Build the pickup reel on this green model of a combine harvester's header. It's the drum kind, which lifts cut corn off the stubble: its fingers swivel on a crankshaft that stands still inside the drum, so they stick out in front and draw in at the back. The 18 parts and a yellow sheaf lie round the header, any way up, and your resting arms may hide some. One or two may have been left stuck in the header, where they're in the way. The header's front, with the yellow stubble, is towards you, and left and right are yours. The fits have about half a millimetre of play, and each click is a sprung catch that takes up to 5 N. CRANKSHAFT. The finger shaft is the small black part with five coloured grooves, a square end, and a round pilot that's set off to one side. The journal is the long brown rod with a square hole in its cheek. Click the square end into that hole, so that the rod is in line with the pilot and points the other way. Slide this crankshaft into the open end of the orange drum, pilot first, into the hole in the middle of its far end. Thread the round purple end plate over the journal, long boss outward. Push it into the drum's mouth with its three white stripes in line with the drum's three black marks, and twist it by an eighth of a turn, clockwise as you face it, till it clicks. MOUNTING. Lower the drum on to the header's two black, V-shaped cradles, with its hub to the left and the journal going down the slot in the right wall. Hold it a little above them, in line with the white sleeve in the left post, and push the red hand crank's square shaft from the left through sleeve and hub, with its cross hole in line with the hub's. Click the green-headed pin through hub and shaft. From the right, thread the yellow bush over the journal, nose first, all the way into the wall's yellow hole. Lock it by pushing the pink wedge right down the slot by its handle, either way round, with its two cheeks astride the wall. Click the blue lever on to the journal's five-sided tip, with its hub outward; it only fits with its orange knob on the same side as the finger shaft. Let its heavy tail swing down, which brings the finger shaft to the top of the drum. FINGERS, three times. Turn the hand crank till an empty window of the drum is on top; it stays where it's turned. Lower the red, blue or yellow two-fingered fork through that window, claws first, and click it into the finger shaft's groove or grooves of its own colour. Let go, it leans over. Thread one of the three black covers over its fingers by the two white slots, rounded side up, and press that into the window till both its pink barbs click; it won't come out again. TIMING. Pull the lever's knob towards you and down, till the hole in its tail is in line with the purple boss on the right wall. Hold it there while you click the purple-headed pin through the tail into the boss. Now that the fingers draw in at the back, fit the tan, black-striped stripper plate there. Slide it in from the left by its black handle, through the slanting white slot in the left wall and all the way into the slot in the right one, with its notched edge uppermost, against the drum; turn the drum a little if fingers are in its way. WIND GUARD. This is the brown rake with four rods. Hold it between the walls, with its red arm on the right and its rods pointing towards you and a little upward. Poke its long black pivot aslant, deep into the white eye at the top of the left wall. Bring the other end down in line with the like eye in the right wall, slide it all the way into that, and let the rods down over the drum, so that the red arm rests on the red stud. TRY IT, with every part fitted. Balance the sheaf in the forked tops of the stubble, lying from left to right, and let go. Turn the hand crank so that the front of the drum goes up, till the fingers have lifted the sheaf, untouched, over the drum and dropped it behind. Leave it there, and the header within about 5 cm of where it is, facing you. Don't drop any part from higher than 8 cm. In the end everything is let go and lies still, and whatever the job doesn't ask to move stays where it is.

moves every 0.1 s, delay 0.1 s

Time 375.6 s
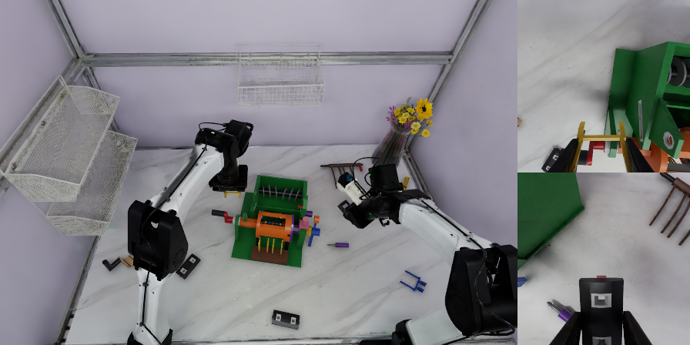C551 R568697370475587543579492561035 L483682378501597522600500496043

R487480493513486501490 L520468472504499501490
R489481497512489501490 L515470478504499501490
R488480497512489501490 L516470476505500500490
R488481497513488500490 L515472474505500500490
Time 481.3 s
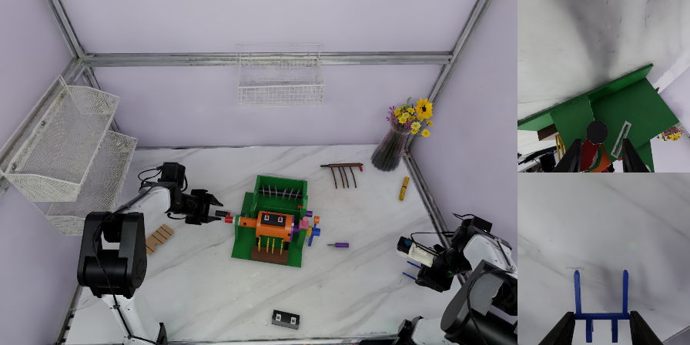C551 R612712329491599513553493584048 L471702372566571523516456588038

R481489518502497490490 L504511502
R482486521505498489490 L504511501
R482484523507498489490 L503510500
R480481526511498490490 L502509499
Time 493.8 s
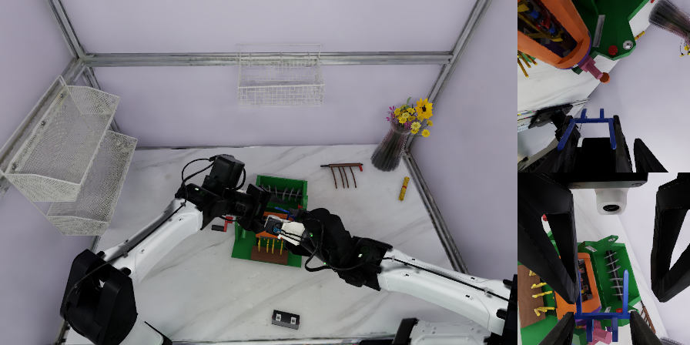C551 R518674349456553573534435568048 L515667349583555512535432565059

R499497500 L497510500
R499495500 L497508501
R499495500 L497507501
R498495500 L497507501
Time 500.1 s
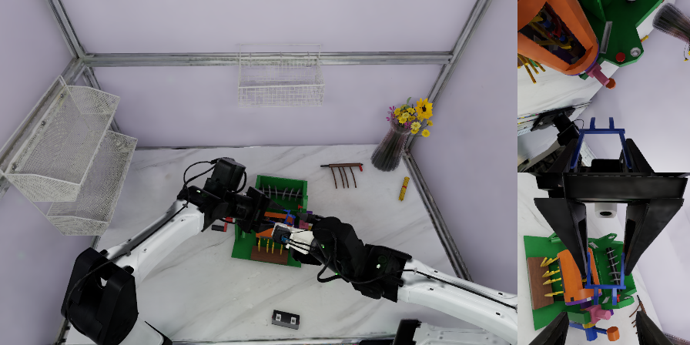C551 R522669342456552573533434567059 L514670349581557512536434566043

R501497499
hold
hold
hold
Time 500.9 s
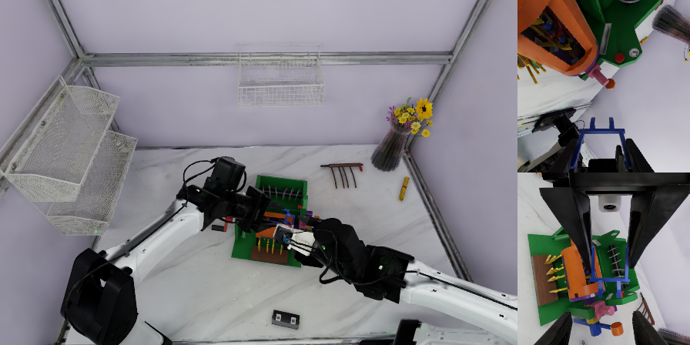C551 R523671340456555571533437570053 L514669350580559514538433564043

R481519467478492497500 L505518515514507523490
R484522464476493496500 L501525514513508525490
R488526462474494495500 L497526512513509527490
R492529460473495494500 L496525512513510527490
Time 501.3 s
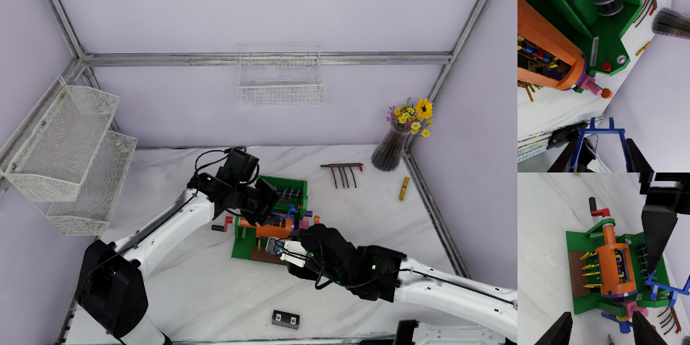C551 R518678328454571553525453585053 L517669354568571518556433549043

R495532460474496493500 L495523510512511527490
R497533460474497493500 L494523508511511527490
R498524469480498495500 L493522505508509522490
R499524471481499495500 L492521504507509521490
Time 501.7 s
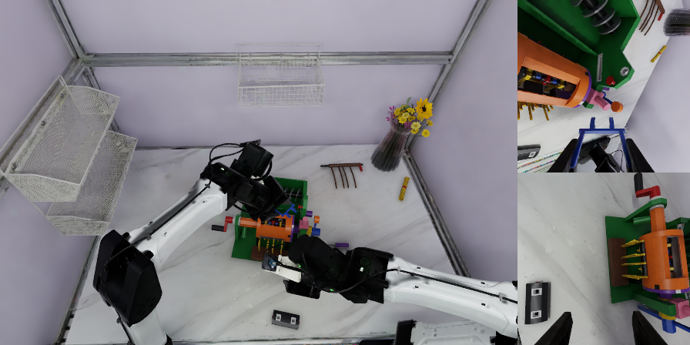C551 R518688317459585534520471594053 L517671356555581521573441535043

R500526469481499494500 L491520505507510522490
R500526471483499494500 L494517506507509520490
R504530468482499492500 L494517505507511521490
R508533466481500491500 L492518504507512522490
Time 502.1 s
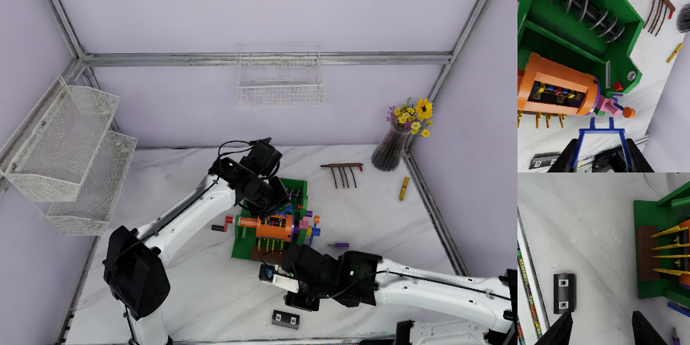C551 R518694310463590522519484597053 L516672357545586523583450525043

R509531470483500491500 L493517504505510520490
R510530472484501491500 L492517504506511522490
R510528474485501491500 L491517503506513524490
R507527478487501492500 L490516503507515526490
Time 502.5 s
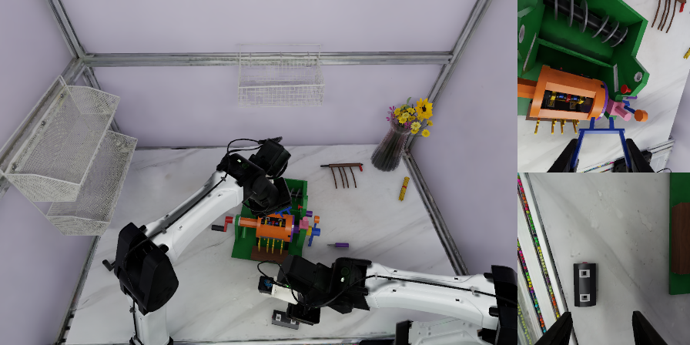C551 R520701303469594512519494598053 L516672358535590525591460515043

R506527482489500493500 L488515503507516528490
R503524488492500495500 L486515503506516529490
R499520491494499498500 L485514503506517530490
R497513494496499499500 L486521503505515527490
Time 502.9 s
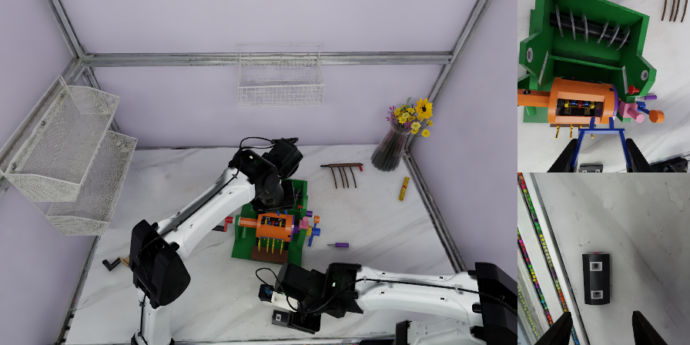C551 R522708299476597505521500598053 L515672358519594529598481497043

R496508495496499500500 L486528502503513524490
R497505495497498500500 L488527502502509519490
R498505495497498500500 L490529502500506514490
R500506495497498499500 L493530502499504511490
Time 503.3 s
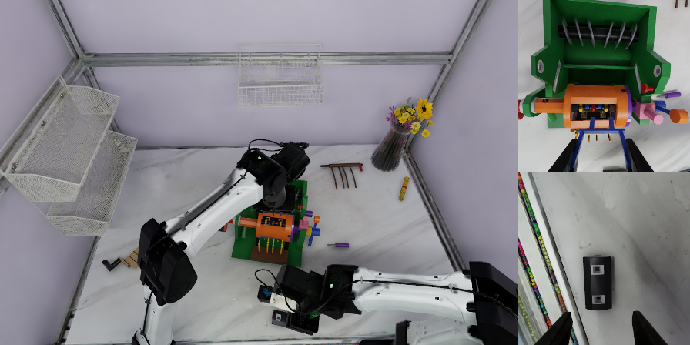C551 R521709299475597505521500598053 L513674358510594531599493487043

R500506495497498499500 L495529503499503509490
R501505495497498498500 L498525504500502507490
R501503497 L498523505501501506490
R500501498 L498523505501501506490
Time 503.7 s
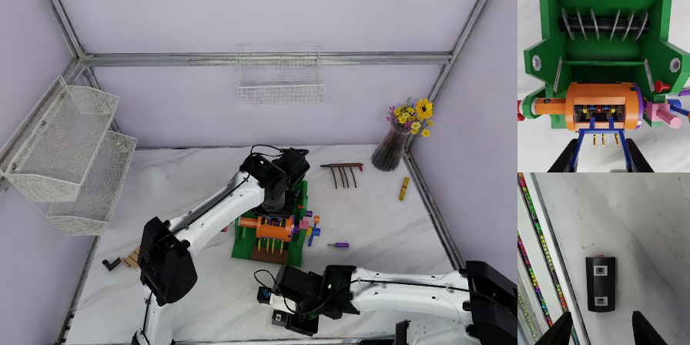C551 R521710298475597502521503598053 L512680358507595530599497486043

L498523504501501506490
L499518504501501505490
L499515504501501505490
L498512504501501505490
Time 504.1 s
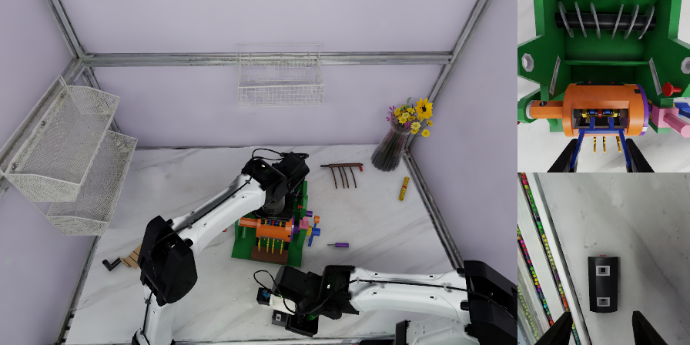C551 R521711298476597502520503598053 L512682358507595530599497486043

L498512503501501505490
L497512503500501505490
L497512502500501506490
R499498501 L497512501500501505490
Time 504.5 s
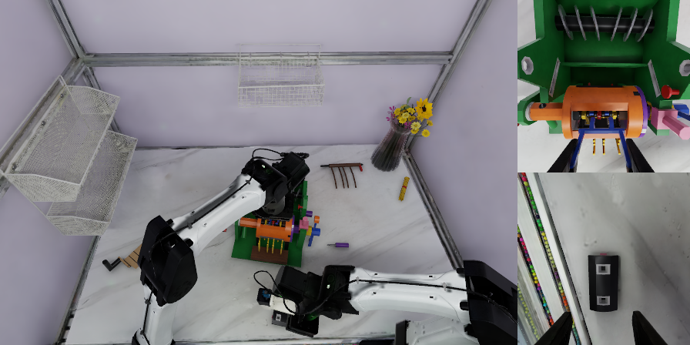C551 R521711298476597501520503598053 L512682359506595531599498486043

R499498501 L498511501500501504490
R498498501 L499508500499501503490
R498498501 L500504501
R498498501
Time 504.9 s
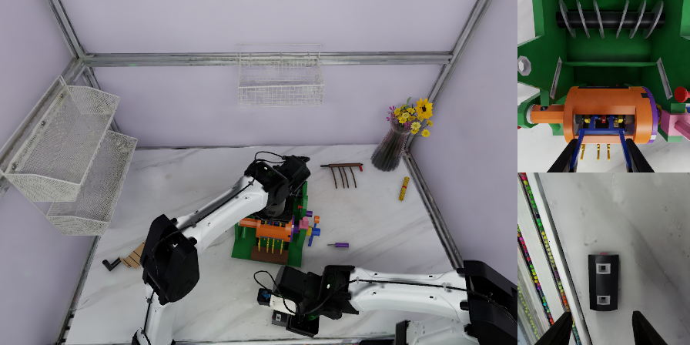C551 R521711298476597501520503598053 L511686359503595530599502485043

L501497500
L501496500
L501496500
L501496500
L501496500
L500497500
hold
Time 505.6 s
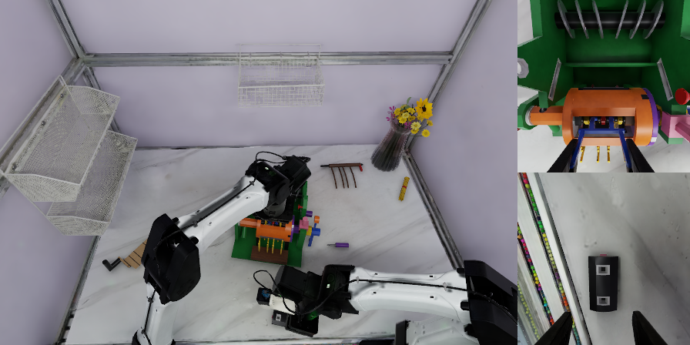C551 R521710298476597502520503598052 L512686359503595530599502484043

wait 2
R498508501 L500503499
R496515502501501500500 L500506500499500501490
R495516502 L500507500
R496518502 L500506500
R499518502 L500506500
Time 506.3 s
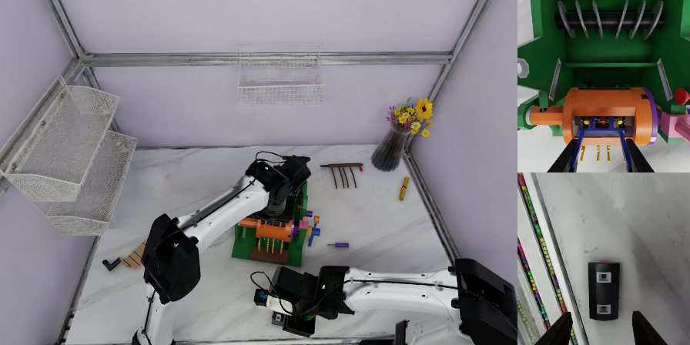C551 R519713298476597502519503598052 L512686359503595530599502484043

R500518501 L500506499
R501517501 L500507499
R501516501 L500507500
R501516501 L500508500
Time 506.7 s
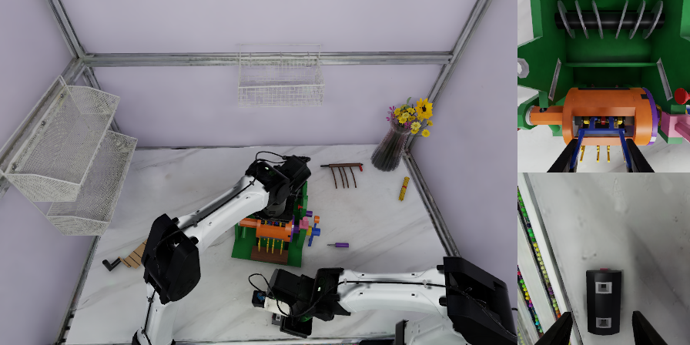C551 R518716298475597502519503598052 L512686359503595530599502484043

R502513500 L500508500
R502513500 L500507500500500500490
R503513500 L501505501
R504512500 L501504501
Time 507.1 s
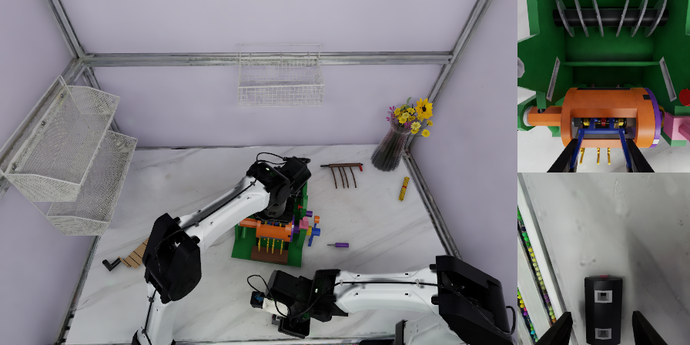C551 R517718298475597502519503598052 L512687359502596530599503484043

R505511500 L501502501
R505508500 L501502500
R506508500
R506508499
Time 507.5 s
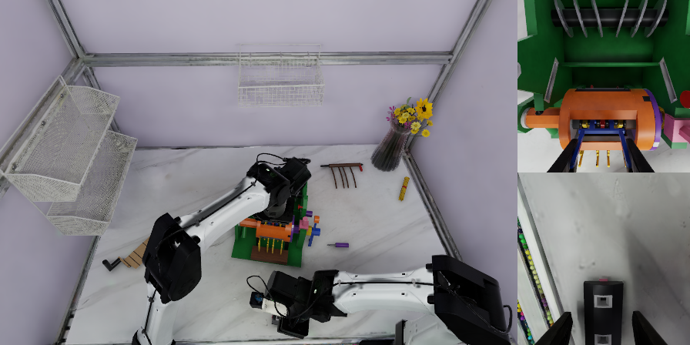C551 R516719298475597502519503598052 L512688359502595530599503484043

R506508499
R506507499
R503504500
hold
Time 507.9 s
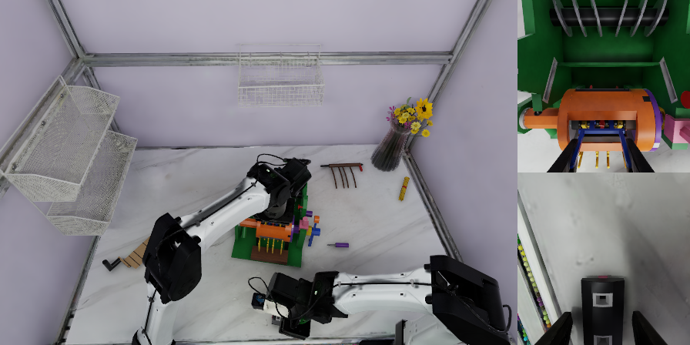C551 R518721298476597502520503598052 L512688359502595530599503484043

hold
hold
hold
hold
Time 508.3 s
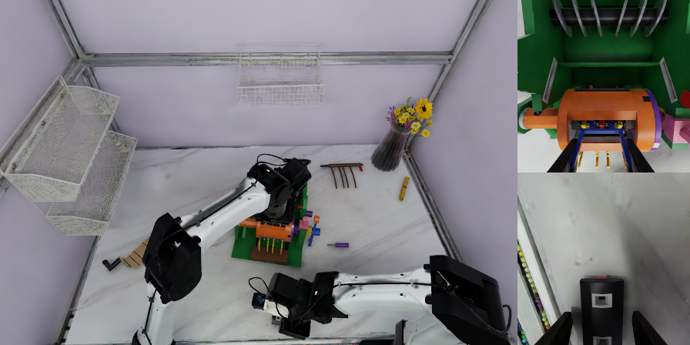C551 R518721298476597502520503598052 L512688359502595530599503484043

R501500500500500499460 L499502500
R501500500500500499460 L498504500
R501500500500500499465 L498504500
R500500500500500499465 L498503499
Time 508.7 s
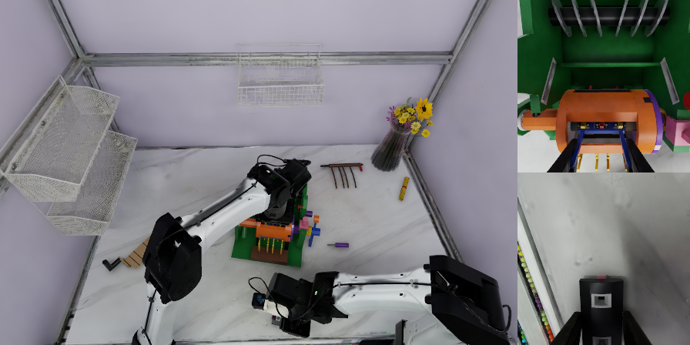C551 R518721298476597502520503598035 L512689359502595530599503484043

R500500500500500499465 L499502499
L499503499
L498504497498500500490
L498505496497500501490
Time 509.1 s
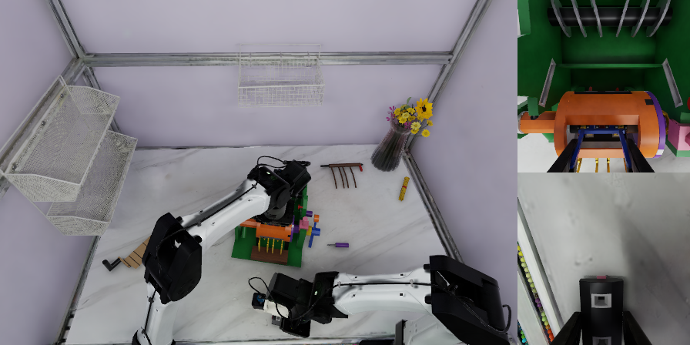C551 R518721298476597502520503598035 L512690359502595531599503484043

L496508494496500502490
L496510493495500502490
L495509493495500502490
L496509493495500502490
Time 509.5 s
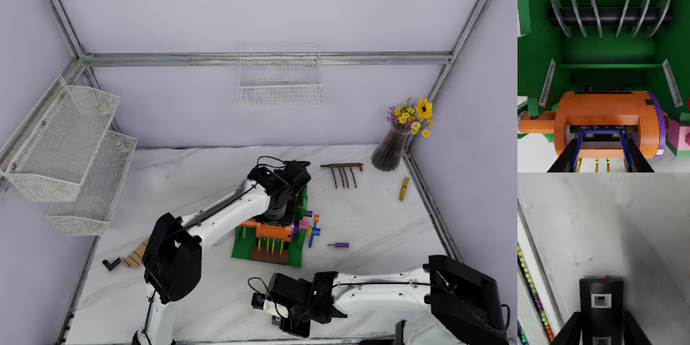C551 R518721298477597502520502598035 L512690359502595531599503484043

L496509493495500502490
L496509493495500502490
L496509493495500502490
L496509493495500502490
L496509493495500502490
L496509494495500502490
L497508495496500502490
L497504497497500501490
L498500499499500500490
L499496501500500499490
L500492502502499499490
L500493500505500498490
L500495499508500498490
L499497496514500497490
L500499495519499497490
L500499496519499497490
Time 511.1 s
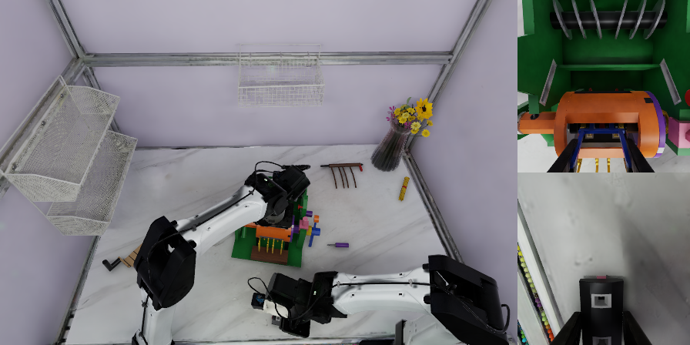C551 R518721298477597502520502598035 L512690358505591541599502484043

L500500498516498497490
L500499500510499498490
L500499500505499499490
L500499500502499499514
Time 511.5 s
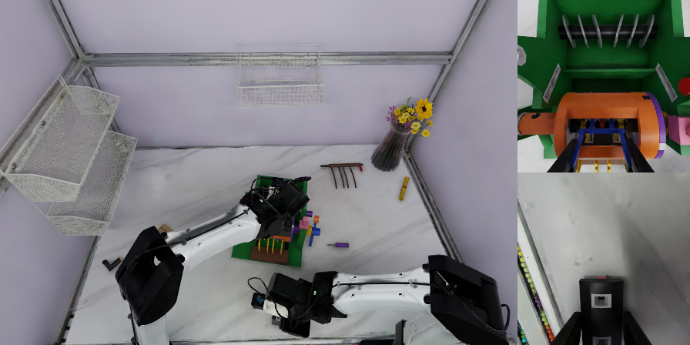C551 R518721298477597502520502598035 L512690357506585553599503484043

L499500499500499500512
L499500499500500500511
L502495502
L503493503502500498500
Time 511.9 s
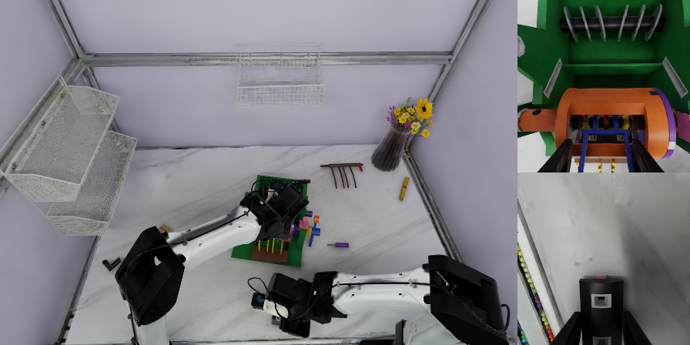C551 R518721298477597502520502598035 L510692356504586551599505485054

L504493503502500498500
L503490501502500498500
L503487499502500498500
L502481495502500498500
L500475492502499498500
L499468490503499497500
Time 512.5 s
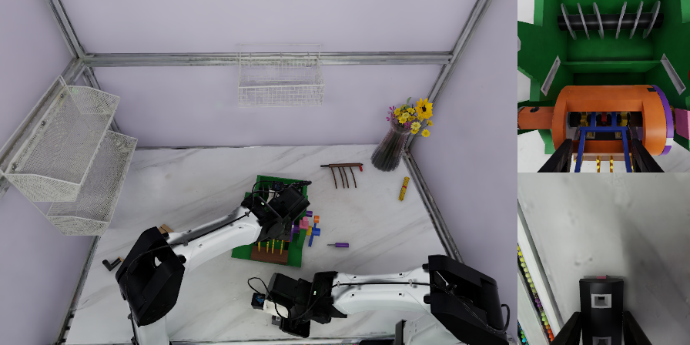C551 R518721298477597502520502598035 L511692355504586551599505484054

L498461488503499497500
L497465493504499497500
L497472497504498498500
L495482500503498499500
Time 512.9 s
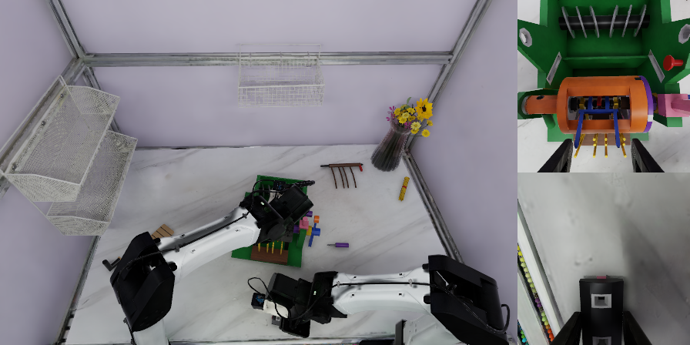C551 R518721298477597502520502598035 L512686351506586551599503483054

L495486502503498499500
L497485503503499499500
L497485503504499499500
L498485503503499498500
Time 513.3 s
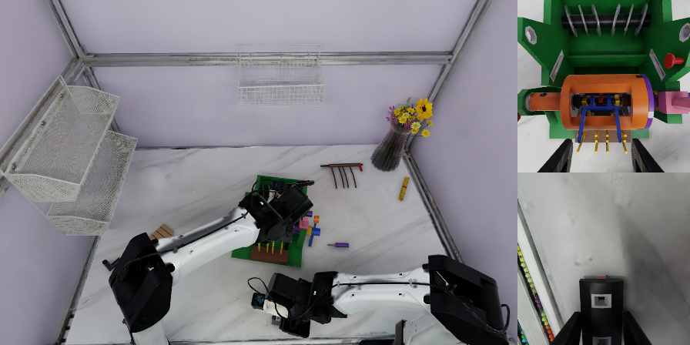C551 R518721298477597502520502598035 L511685351505586550599504484054

L498488503503499498500
L499492502
L499498502
hold
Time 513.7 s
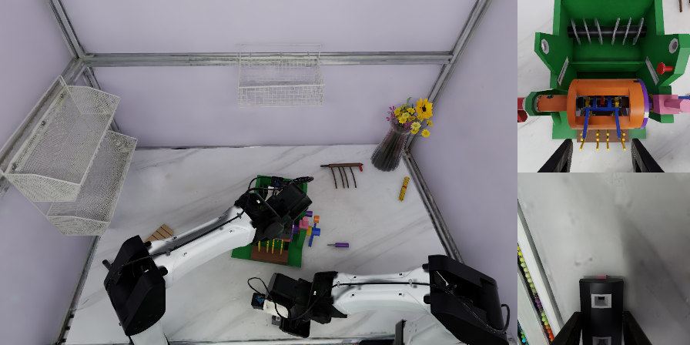C551 R518721298477597502520502598035 L511682351506585553599503485054

L500502501
L501502500
L501502500
L501502500
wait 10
R501493500 L495498505499501502514
R501485500 L490495509498501504514
R499474504502499501490 L480489515497503507508
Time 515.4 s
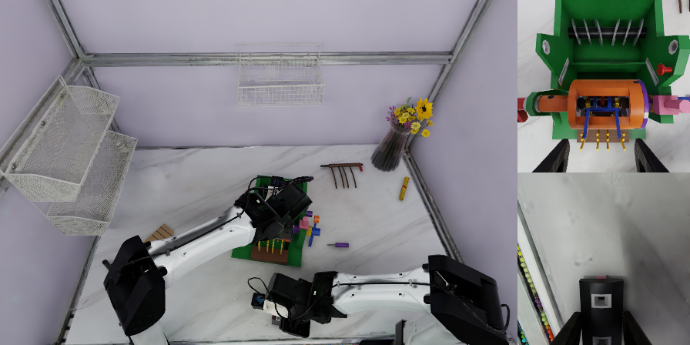C551 R519721298478597502520502598035 L510680352506584554599502485068

R496463508504499502490 L470486518494505510500
R489458520510498505490 L463489516492507513500
R485459530514497505490 L460492513489508514500
R485464536517497504490 L460497509488510515500
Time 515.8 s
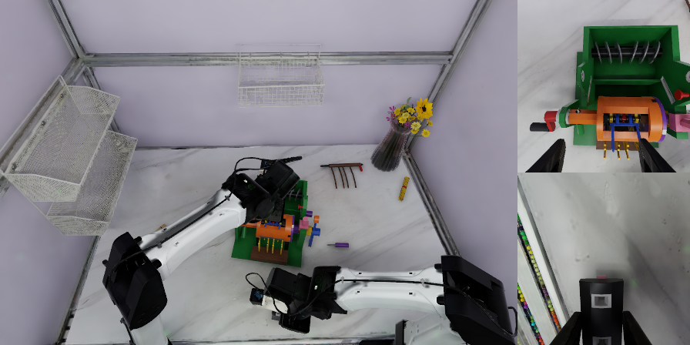C551 R516712302477597508519497598035 L500673361500585552599509486068

R486465540518497502490 L459504507486511514500
R487464542519497501490 L458510505486511513500
R488465543519497500490 L458513504485511512500
R492475533515498500490 L472512500488510509500
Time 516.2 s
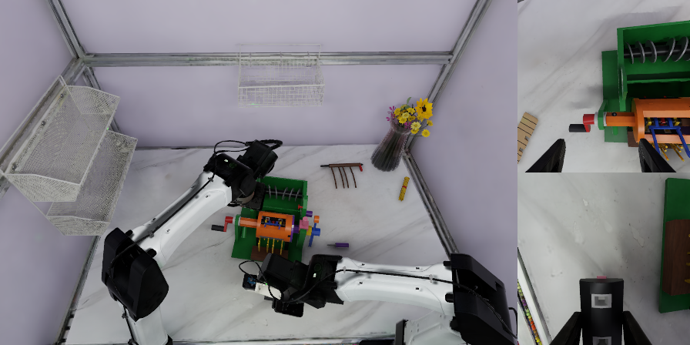C551 R512704311475594521517483597035 L488672366493589546597517481068

R495475533515498499490 L474514500488511507500
R496473535516498498490 L472517500488511506500
R492466541518499499490 L466520502487511506500
R493471533514499500490 L473518501489509505500
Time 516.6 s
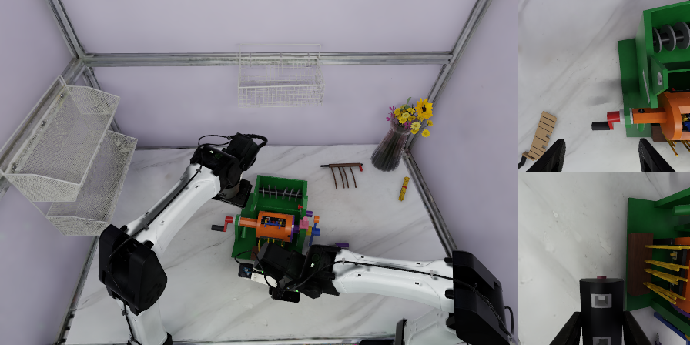C551 R510696322477591535514467593035 L476674369489592539594522474068

R495473533515499499490 L474523497488510505500
R498474535516500498490 L473528495487510505500
R497470541518500497490 L467532495485511504500
R497472542519501497490 L462532497486510503500
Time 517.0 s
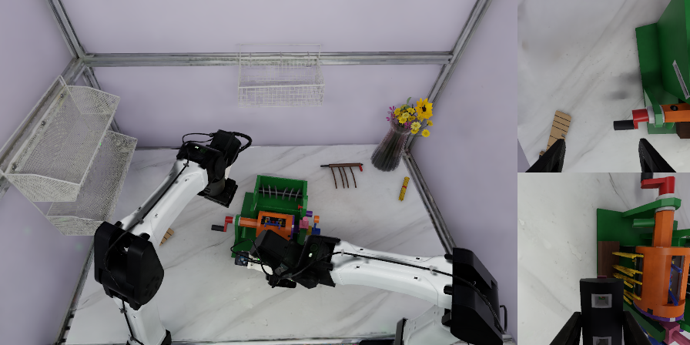C551 R509691331479586547512455588035 L466679370487594532591524467068

R497476541519501498490 L462532496486511502500
R497481539518502498490 L465532494487512501500
R497485536516502499490 L467531493487512500500
R496487532514502500490 L467531492487512499500
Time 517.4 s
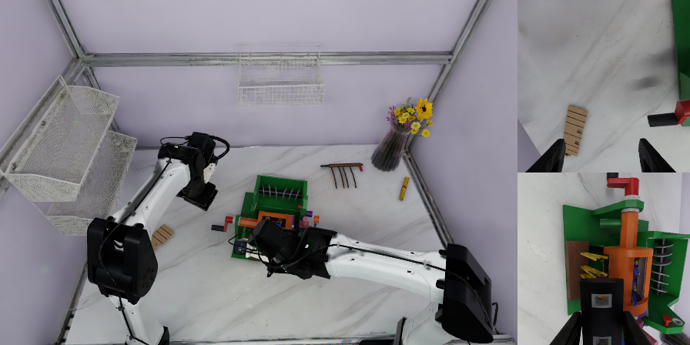C551 R510689340485580558509443581035 L451686370485596522589523461068

R495487529513501502490 L468531491488512498500
R495489524510501503490 L468531488488512497500
R496493521508501503490 L468530486488512496500
R497497517506501503490 L469530485489513495500
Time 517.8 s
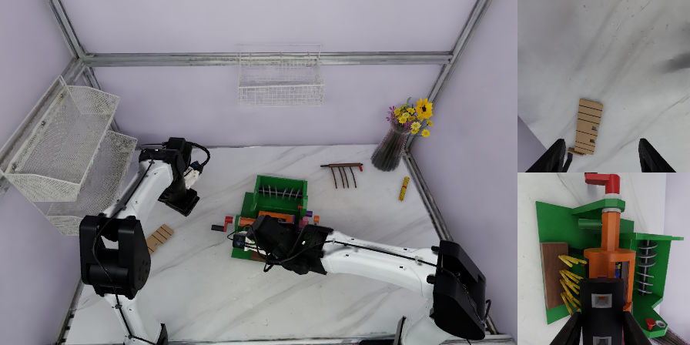C551 R509688346486575564509437577035 L438693368486598514586519454068

R498498513505501502490 L470530483489513494500
R498497510504500502490 L473529482490512493500
R499496509503500502490 L481524484491511493500
R499496508503501503490 L487522485492510493500
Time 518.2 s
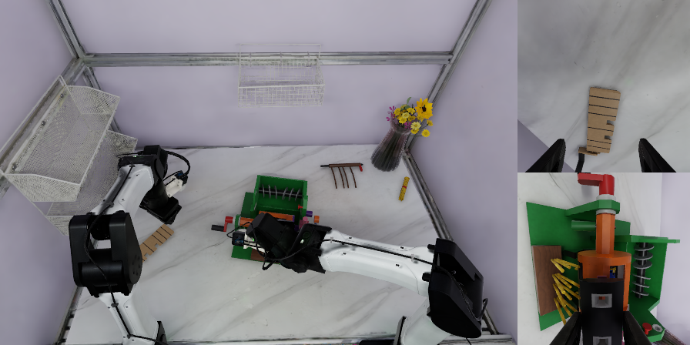C551 R509688347486574565509435576035 L425699364489599507584513447068

R499496507503501503490 L492520486493510493500
R499496507503501503490 L494520485494509493500
R499496506502501502490 L498517487495507494500
R500496504 L502517489495505494500
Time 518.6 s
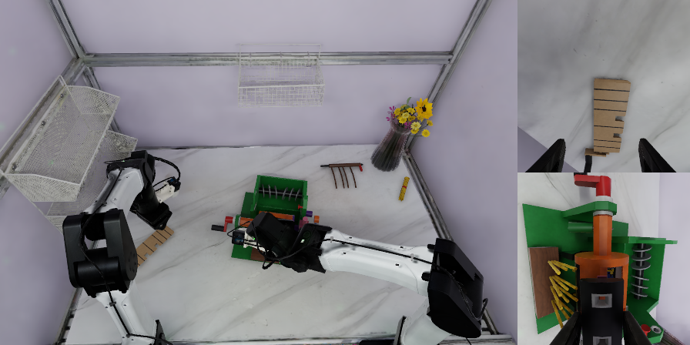C551 R509688348485574566510435575035 L421702362491599505581510443068

R500497502 L505516492496504494500
R499498501 L505518492496504494500
L504518490496503494500
L505518491496503495500
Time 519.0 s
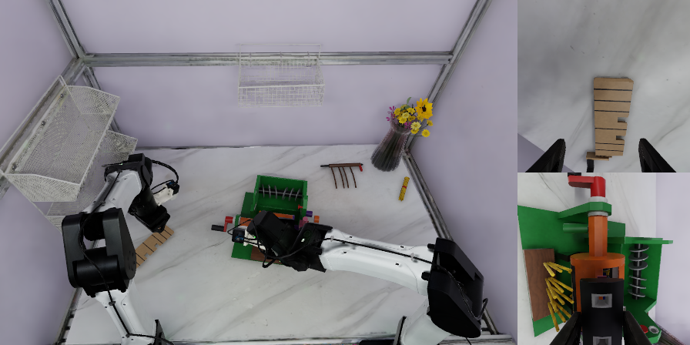C551 R509688349485573567511434574035 L420705361492600504580509441068

L506517492496503495500
L507517493496502495500
L507515492496502495500
L507513491496502495500
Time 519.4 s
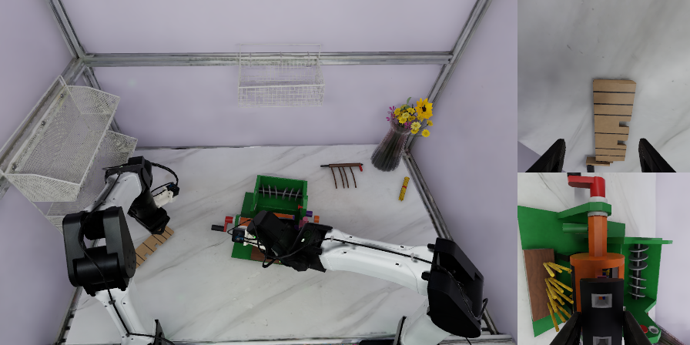C551 R509688349485573567511434574035 L420707361492600504580509440068

L507510491496502495500
L507509491496502495500
L507509491496502495500
L507509491496502495500
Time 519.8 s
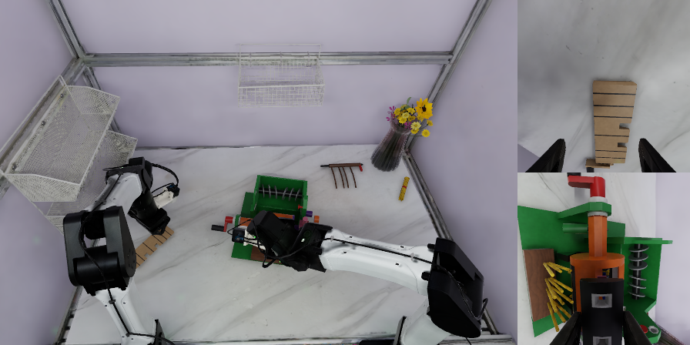C551 R509688349485573567511434574035 L420708361493600504580508440068

L506508492497501496500
L504506494498501497500
L503502497
hold
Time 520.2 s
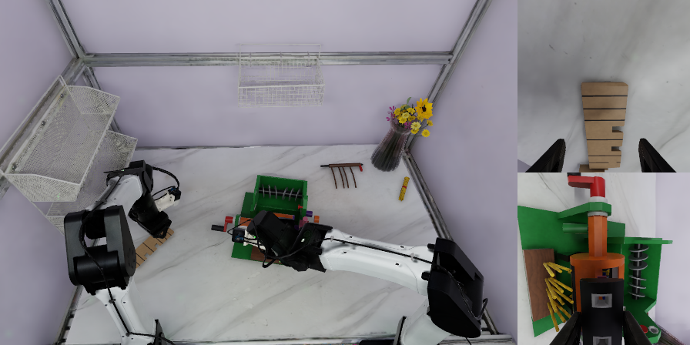C551 R509688349485573567511434574035 L421710359496600502579504439068

hold
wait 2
R500501500501500499490 L500508500499500501500
R499502501501501498490 L501517501497499502500
R502506503 L501523500497499502500
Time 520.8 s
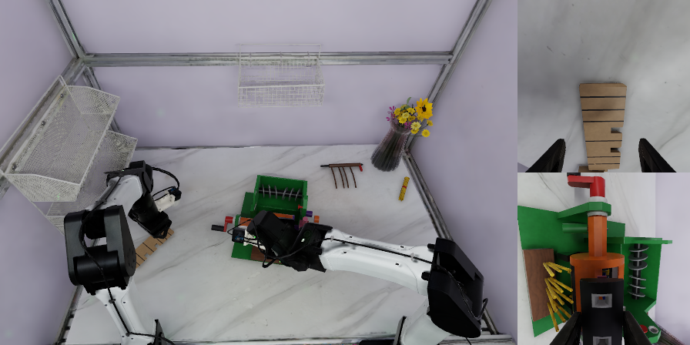C551 R509687349485572567511434574035 L421711359497600502579503439068

R505510505500502498490 L500525500498499502500
R504510506 L499520500
R504511506 L498516503501499503500
R502512505 L498512505502499503500
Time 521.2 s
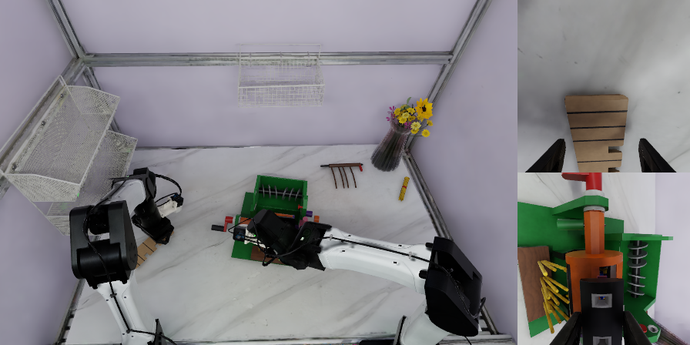C551 R510688351487573568512433574035 L422718358498600499579501439068

R501513505 L498511503501499503500
R500512504 L498507502
R499511503500498499490 L498504502
R498509502497498500490 L498503501
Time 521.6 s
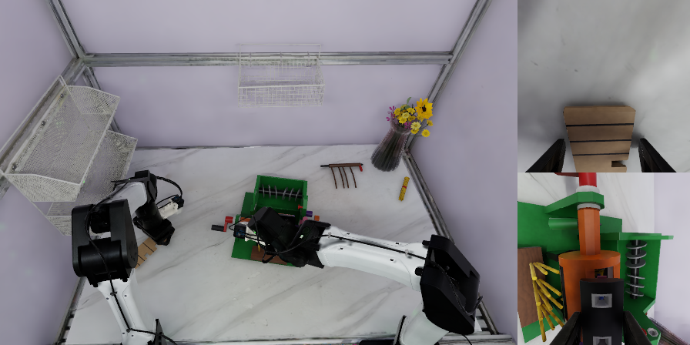C551 R510689353488572568512433573035 L421721359497600500579502439068

R499508502494498501490 L499502500
R499507503487498502490 L499502500
R498504502482498503490 L499502499
R497501501479497504490 L499502499
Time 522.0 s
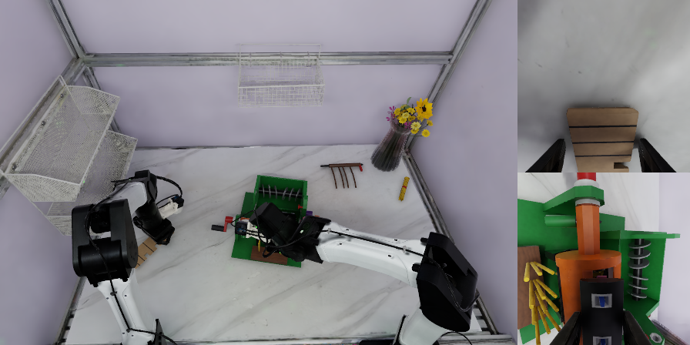C551 R511689356487576563513438577035 L421721359496600500579503439068

R499504498477497504490
R500509494475497503490
R500512492473496503490
R500512491472496503490
